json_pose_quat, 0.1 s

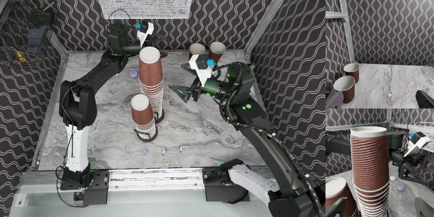R 291 -87 363, 48 87 -12, 87 -48 -2, 89. L 494 -44 296, 5 -100 -1, -100 -5 3, 90. Camera -46 -25 830, 43 -1 -90, -2 -100 0
{"right": {"position": [0.291, -0.087, 0.363], "rotation": [0.345, -0.648, -0.373, -0.567], "gripper": 0.089}, "left": {"position": [0.494, -0.044, 0.296], "rotation": [0.492, 0.522, -0.483, 0.502], "gripper": 0.090}}

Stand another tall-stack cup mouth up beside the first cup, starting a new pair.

{"right": {"position": [0.281, -0.065, 0.384], "rotation": [0.348, -0.634, -0.382, -0.575], "gripper": 0.090}, "left": {"rotation": [0.492, 0.522, -0.483, 0.503]}}
